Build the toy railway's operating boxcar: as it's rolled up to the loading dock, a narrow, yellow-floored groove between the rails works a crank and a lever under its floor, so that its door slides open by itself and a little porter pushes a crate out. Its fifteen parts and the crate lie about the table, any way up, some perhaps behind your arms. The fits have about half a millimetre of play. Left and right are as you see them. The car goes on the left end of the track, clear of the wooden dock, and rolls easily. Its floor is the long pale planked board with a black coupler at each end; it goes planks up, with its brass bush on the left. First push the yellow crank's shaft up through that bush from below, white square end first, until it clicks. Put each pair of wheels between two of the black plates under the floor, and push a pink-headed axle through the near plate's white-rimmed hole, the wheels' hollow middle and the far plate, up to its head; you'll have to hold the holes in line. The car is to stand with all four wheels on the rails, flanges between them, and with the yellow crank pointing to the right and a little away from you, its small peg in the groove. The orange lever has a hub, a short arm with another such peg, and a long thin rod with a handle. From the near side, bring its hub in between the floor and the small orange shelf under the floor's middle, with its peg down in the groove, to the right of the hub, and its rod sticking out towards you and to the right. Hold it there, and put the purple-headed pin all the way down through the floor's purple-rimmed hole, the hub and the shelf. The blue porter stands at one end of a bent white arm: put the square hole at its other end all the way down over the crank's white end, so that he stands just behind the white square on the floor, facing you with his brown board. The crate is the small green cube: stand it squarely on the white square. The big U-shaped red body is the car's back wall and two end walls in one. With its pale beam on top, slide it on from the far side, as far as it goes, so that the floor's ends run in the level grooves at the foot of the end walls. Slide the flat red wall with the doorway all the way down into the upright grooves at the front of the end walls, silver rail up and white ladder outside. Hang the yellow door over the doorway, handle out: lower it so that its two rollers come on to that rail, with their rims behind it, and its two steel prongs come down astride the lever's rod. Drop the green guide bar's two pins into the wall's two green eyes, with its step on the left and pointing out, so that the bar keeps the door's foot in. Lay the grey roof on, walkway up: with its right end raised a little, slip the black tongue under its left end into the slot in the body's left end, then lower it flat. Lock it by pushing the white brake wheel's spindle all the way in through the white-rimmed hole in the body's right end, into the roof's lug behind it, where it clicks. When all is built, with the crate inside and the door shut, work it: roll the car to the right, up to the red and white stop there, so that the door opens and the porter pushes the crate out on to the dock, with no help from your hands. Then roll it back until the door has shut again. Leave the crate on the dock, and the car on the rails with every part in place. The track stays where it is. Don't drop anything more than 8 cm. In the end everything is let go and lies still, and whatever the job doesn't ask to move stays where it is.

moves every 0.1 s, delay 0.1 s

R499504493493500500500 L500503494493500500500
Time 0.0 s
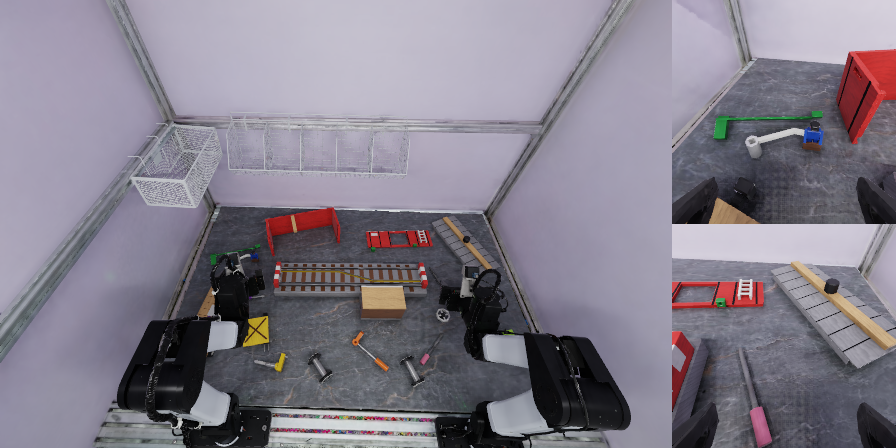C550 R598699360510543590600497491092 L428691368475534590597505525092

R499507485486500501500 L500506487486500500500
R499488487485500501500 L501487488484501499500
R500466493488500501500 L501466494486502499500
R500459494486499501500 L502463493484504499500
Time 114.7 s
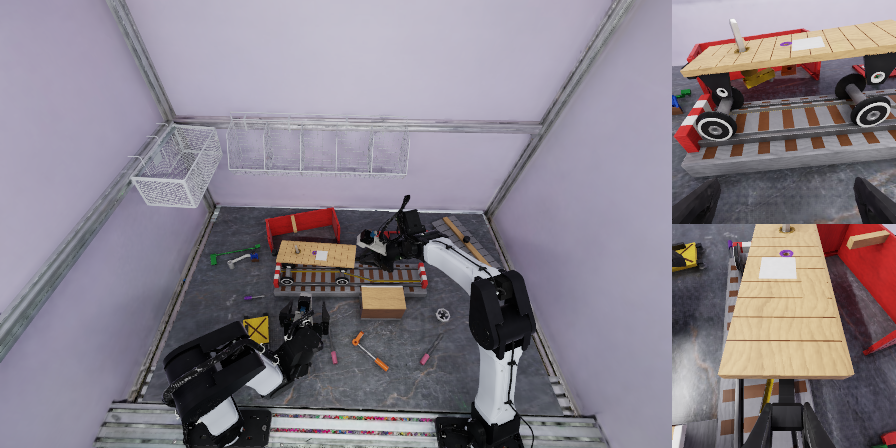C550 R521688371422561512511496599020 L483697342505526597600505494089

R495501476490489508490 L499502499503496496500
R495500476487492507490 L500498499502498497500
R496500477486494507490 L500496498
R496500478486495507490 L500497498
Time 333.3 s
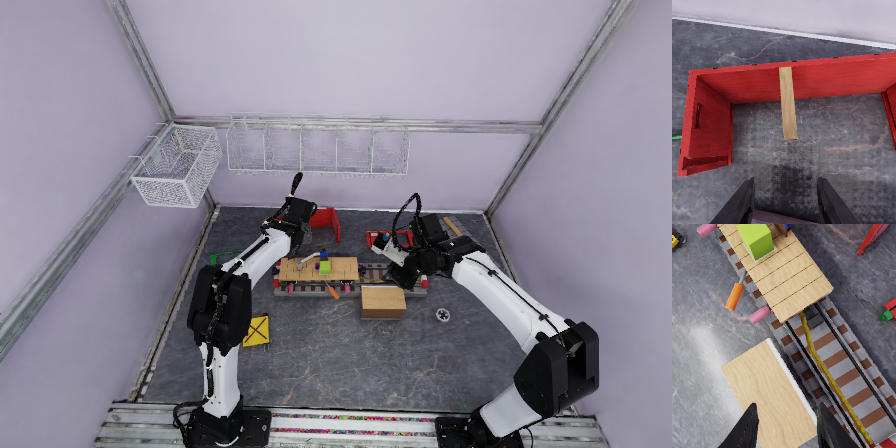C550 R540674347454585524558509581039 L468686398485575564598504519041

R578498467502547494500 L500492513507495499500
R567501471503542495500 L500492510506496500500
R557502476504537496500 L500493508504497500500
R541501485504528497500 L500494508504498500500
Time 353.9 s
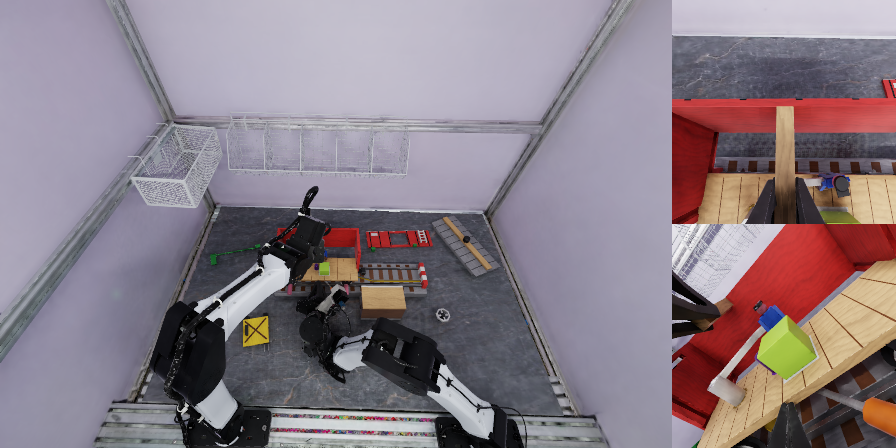C550 R487691358499501600569572500000 L482673377499570571600501501012

L502503499
L502503499
L502503499
L502503499
L501503499
L501502499
L501502499
L500501496
L500500494501500500490
L499499492
L499499489
L499499486
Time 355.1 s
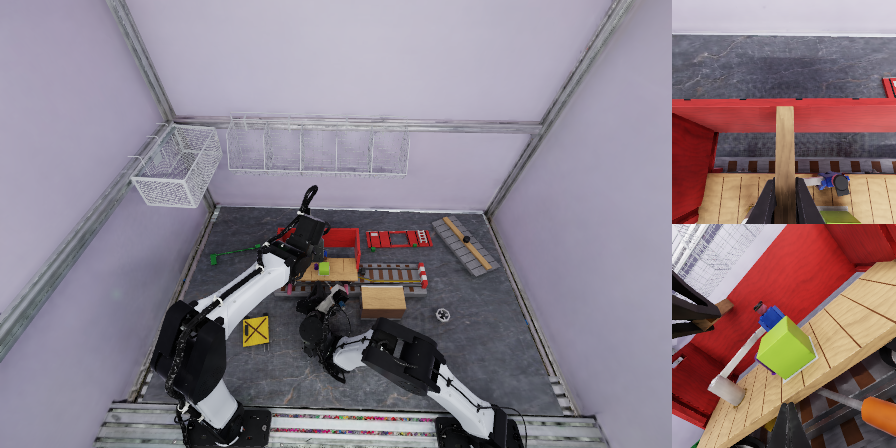C550 R487691358499501600569572500000 L482673377499571570600501500012

L499499484
L499499482
L499500480
L499500479
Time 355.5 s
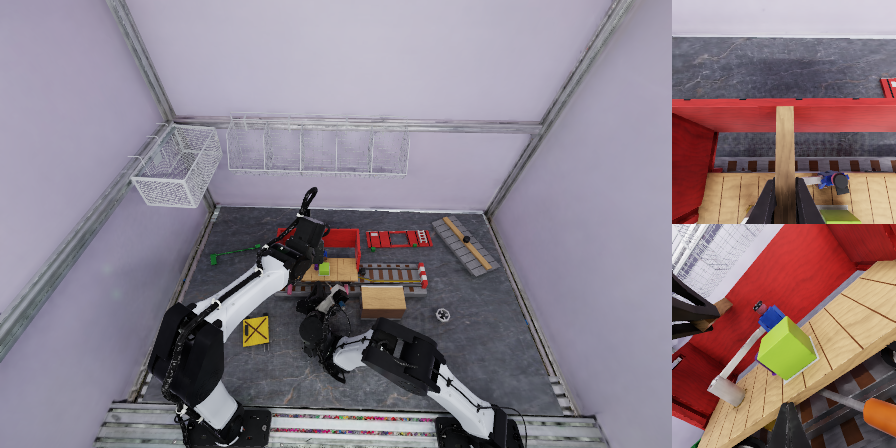C550 R487691358499501600569572500000 L482673376500570572600501500012

L498500478
L499500478
L498500480
L497500481
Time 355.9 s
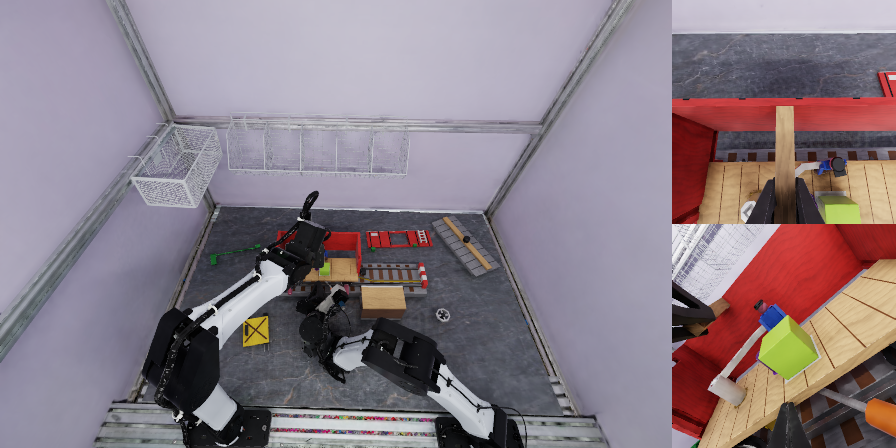C550 R487691357499501600569572500000 L482673373500570572600501499012

L498501479
L497500480
L497500480
L498500479
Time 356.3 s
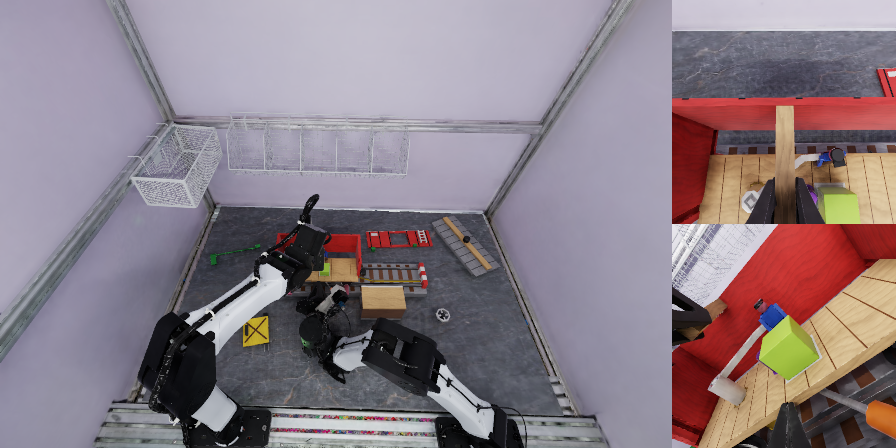C550 R487691357498501600569572500000 L482673370500570572600501499012

L498500480
L497500483
L497500486
L497500487
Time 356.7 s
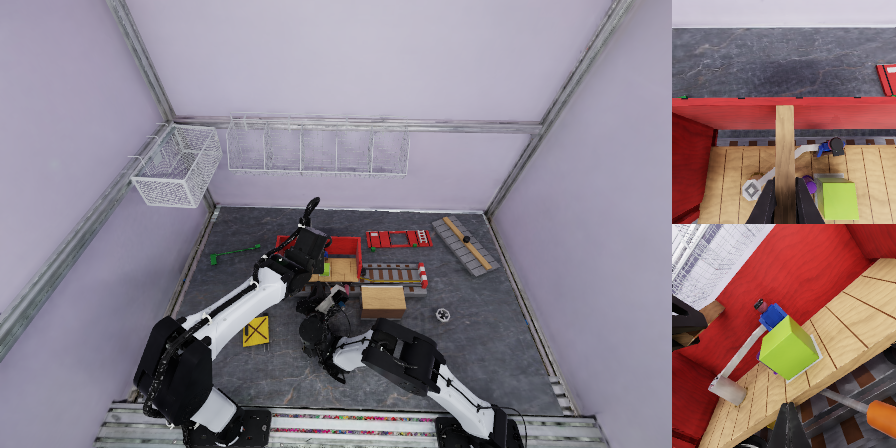C550 R487691357499501600569572500000 L482673368500570571600501499012

L497499488
L497500488
L497499491
L497499496
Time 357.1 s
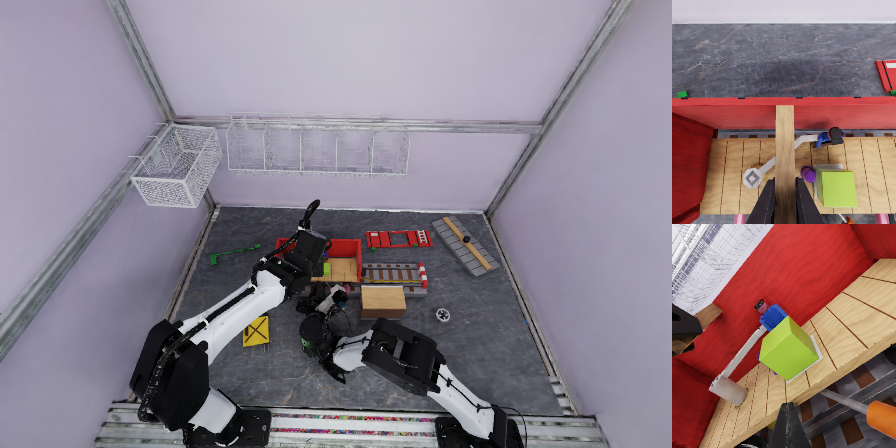C550 R487691357499501600569572500000 L482674366500571571600501499012

L497499499
L497498499
L498498500
L498498501
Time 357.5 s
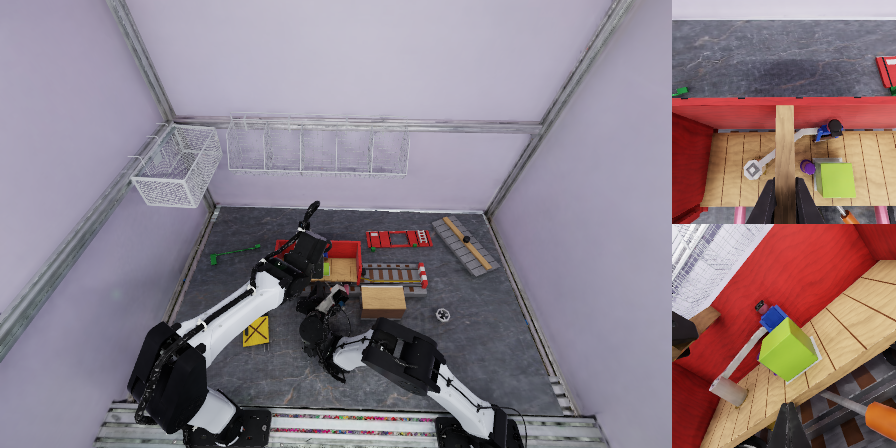C550 R487691358498501600569572500000 L482674365500571570600501499012

L499498502
L500498501
L501499501501500499490
L500499500
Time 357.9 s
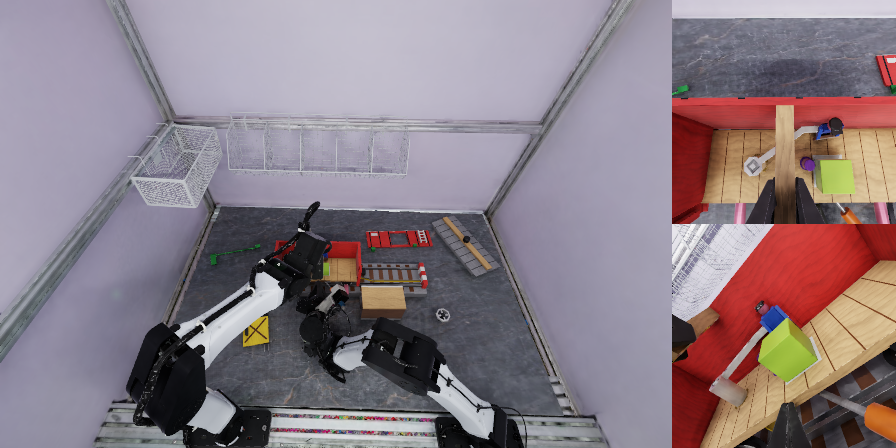C550 R487691358498501600569572501000 L482674364500572570600501499012

L499498498
L500498499
hold
hold
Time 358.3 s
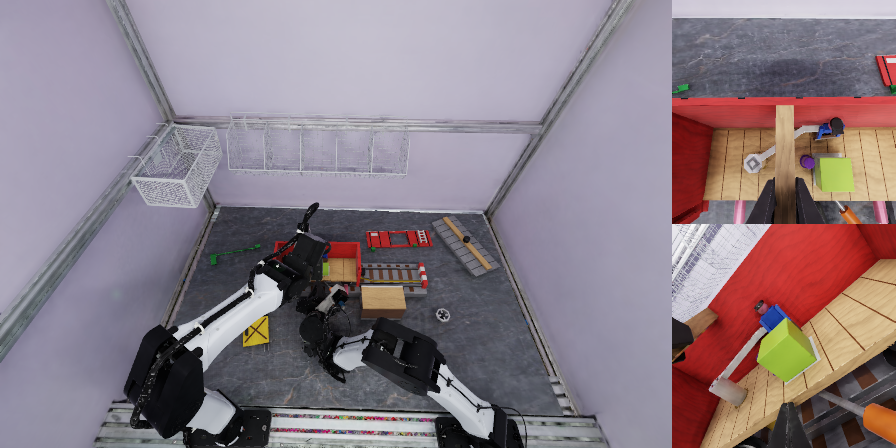C550 R487691358498501600569572501000 L482674363500571570600500499012

hold
hold
L500499501501500500526
L500499501501500500526
L500499501501500500520
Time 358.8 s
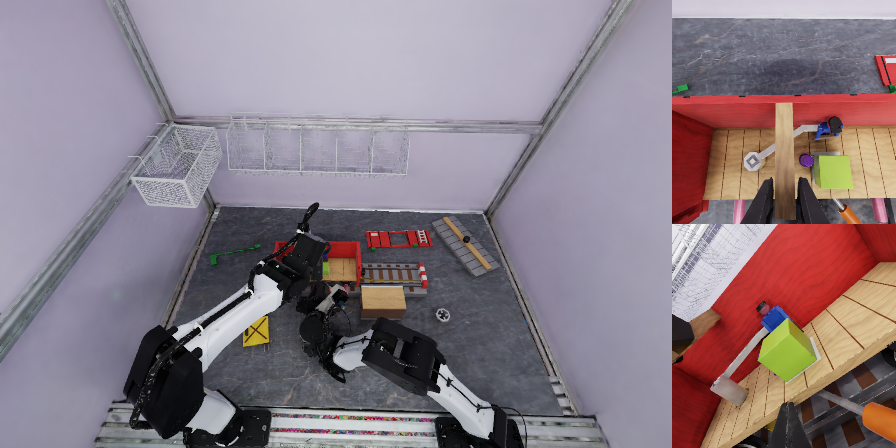C550 R487691358498501600569572501000 L482673363501571571600500499026

L498506503
L497511503
L497510503
L498510503
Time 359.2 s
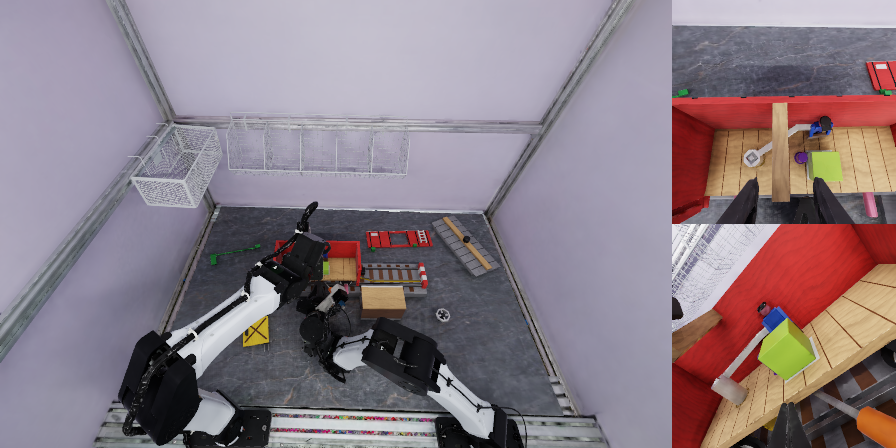C550 R487691358498501600569572501000 L483671363502569572600499498036

L499509502
L499505501
L498501501
hold
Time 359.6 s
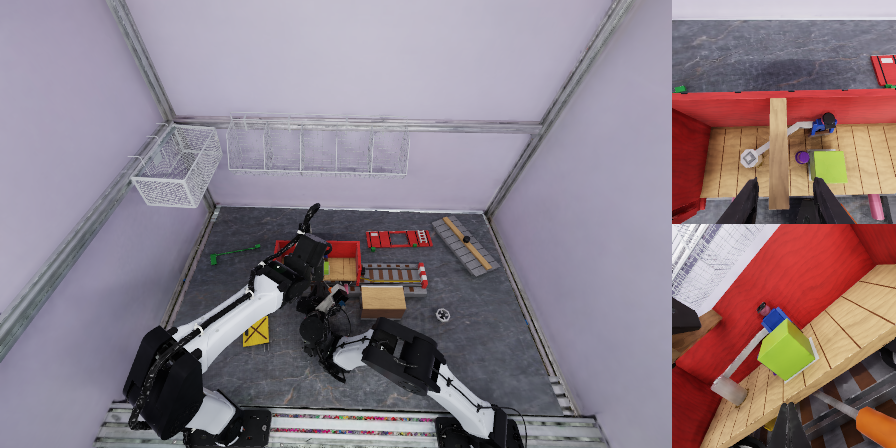C550 R487691358498501600569572500000 L483673363502571571600500498036

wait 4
R499500494 L498497494499499501500
R499500488 L497495487497500502500
R500500486 L495492479495499503500
R501500483 L493488474494499503500
R501500483 L493477469495500502500
